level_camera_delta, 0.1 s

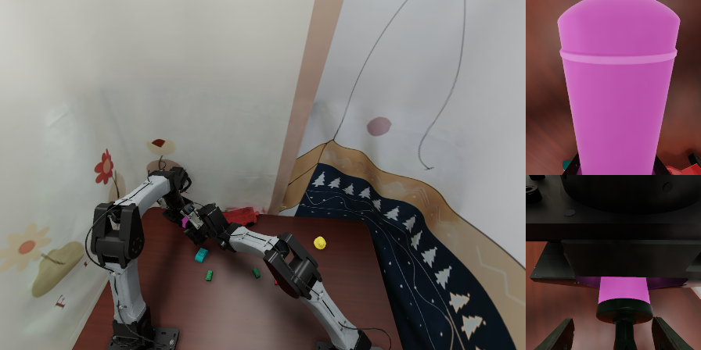R -272 780 472, -76 50 41, 48 1 88, 63. L -312 791 505, 4 100 -2, 51 0 86, 43. Camera 865, 0 72 70, 100 -1 0

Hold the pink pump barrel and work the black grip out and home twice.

R502488500501500501503 L485499502500498505487
